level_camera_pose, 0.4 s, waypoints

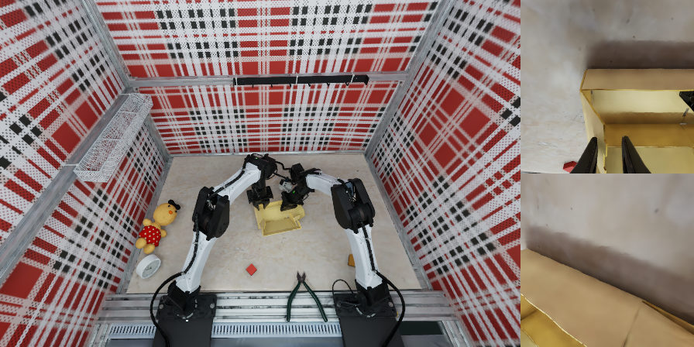R 87 869 510, -52 84 -13, 81 54 23, 0. L -13 802 481, 6 99 -13, 98 -3 21, 24. Camera 884, -2 77 64, 100 2 0
R522717378448584487581554523000 L497701370506599487598497521024

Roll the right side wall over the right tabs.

R523720377453587486584549523000 L495701370503599486598500521024
